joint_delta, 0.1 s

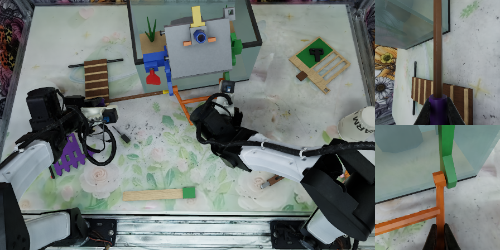R joints 48 101 48 4 39 40, 346 -76 62, 81 -4 -58, -9 -99 -6, 10. L joints 7 80 30 6 28 88, 346 270 73, 69 -39 -61, -70 -13 -71, 20. Camera -1 3 844, 34 2 -94, 1 -100 -2

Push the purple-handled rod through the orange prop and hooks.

R505500499499503504490 L481504501508490486480
